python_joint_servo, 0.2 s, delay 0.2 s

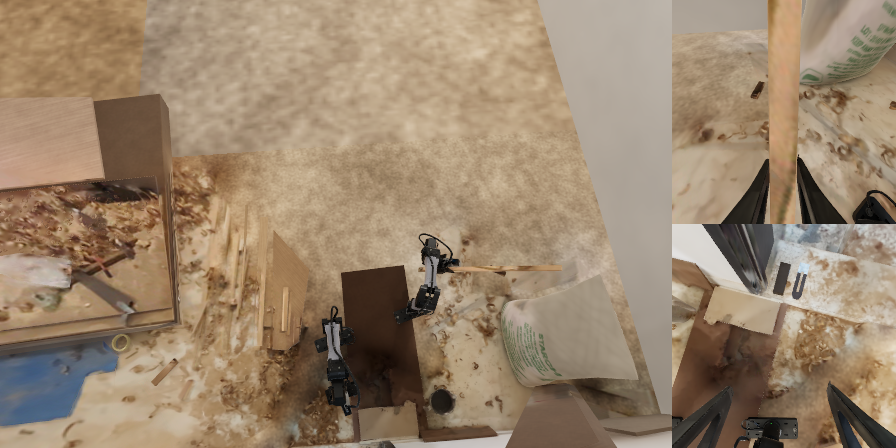R joints -14 78 101 -85 -7 -12, 277 -277 318, 49 1 -87, -1 -100 -1, 92. L joints 148 84 63 -73 59 92, -123 475 190, 47 71 -52, 84 -54 4, 25. Camera 186 -283 2440, -31 11 -94, 33 94 0
right.servo_j([-0.246, 1.355, 1.762, -1.483, -0.120, -0.202])
right.gripper.move(0.092)
left.servo_j([2.587, 1.462, 1.107, -1.281, 1.031, 1.601])
left.gripper.move(0.025)

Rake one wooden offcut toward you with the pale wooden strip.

left.servo_j([2.589, 1.443, 1.103, -1.274, 1.109, 1.594])
left.gripper.move(0.000)
